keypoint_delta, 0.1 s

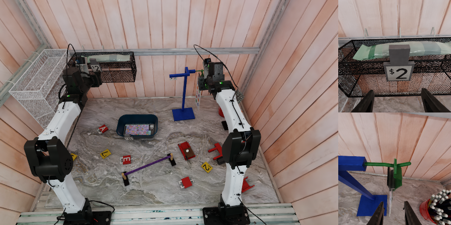R 187 584 702, -7 54 84, 99 -7 13, 28. L -388 527 698, -2 16 99, 100 -1 2, 66. Camera 893, 0 77 64, 100 0 0

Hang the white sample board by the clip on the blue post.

R501500485496507495505506496 L500500500505500500496500500
